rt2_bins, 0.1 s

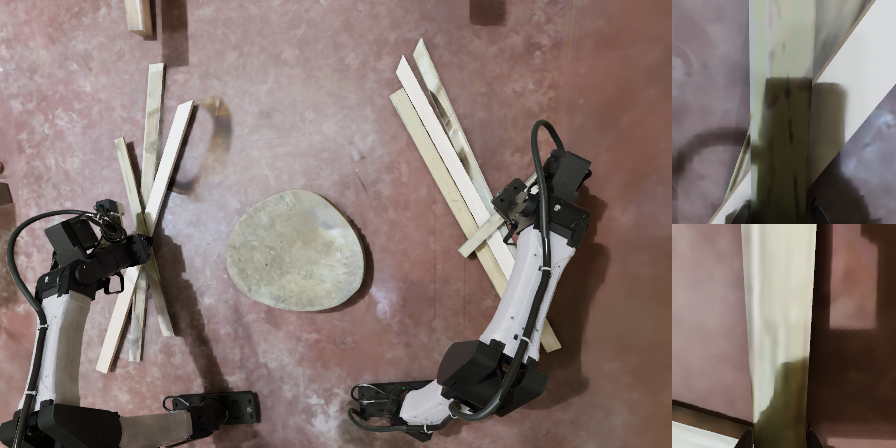R 386 -477 33, 5 -4 -100, -79 -61 -2, 23. L 405 324 40, 20 4 -98, 12 -99 -2, 27. Camera 422 -251 903, -3 15 -99, -13 -98 -14

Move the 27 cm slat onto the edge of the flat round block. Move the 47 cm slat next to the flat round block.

0 120 145 131 123 122 128 232 123 109 132 128 126 113 226
